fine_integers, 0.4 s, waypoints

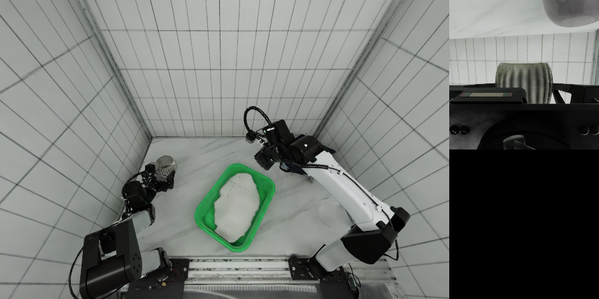R 358 -88 282, 56 24 -79, -67 69 -27, 34. L 368 345 158, 96 -23 -14, 23 97 0, 92. Camera -52 58 800, 65 0 -76, 0 -100 0
35788,-8820,28156,-10362,22621,-267,3362,36818,34495,15801,2014,17019,-1757,9172

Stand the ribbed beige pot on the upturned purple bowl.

35788,-8820,28156,-10362,22621,-267,3410,37278,39185,14099,2034,16730,-2082,5118
